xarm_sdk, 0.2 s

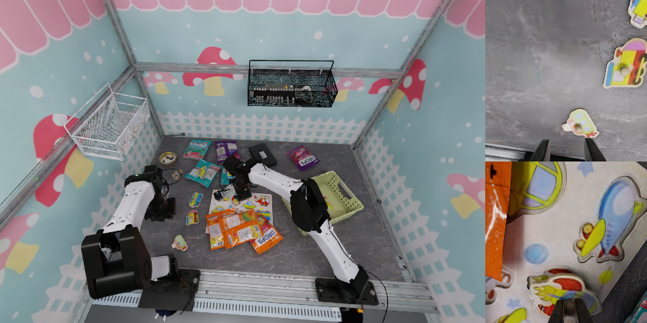R 342 98 32, 8 20 -98, 88 45 16, 11. L 190 355 101, 0 0 -100, 25 -97 0, 28. Camera -117 55 833, 64 3 -77, 6 -100 1
right.set_servo_cartesian([341.8, 98.5, 31.9, 170.7, -8.1, 118.4])
right.set_gripper_position(102)
left.set_servo_cartesian([189.9, 354.7, 100.9, 179.8, 0.3, 14.8])
left.set_gripper_position(259)

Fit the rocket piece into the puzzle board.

right.set_servo_cartesian([339.8, 96.7, 18.9, 172.1, -7.6, 118.2])
right.set_gripper_position(62)
left.set_servo_cartesian([189.9, 354.6, 100.7, 179.7, 0.3, 14.8])
left.set_gripper_position(255)
